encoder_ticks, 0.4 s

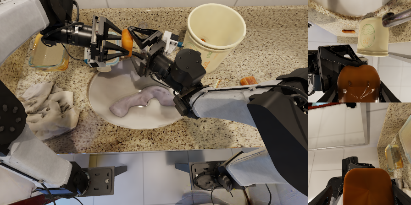R joints 30 99 35 69 -16 98, 371 43 212, 68 73 9, -3 15 -99, 89. L joints -1 111 89 -61 69 -100, 377 67 201, 3 -93 -36, 100 5 -5, 59. Camera 54 3 564, 35 -4 -94, -5 -100 2
2393,3170,2447,2832,1863,3165,89,2037,3307,3057,1350,2838,906,59

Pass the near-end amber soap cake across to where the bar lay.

2398,3190,2452,2840,1872,3154,90,2036,3307,3057,1350,2838,906,46
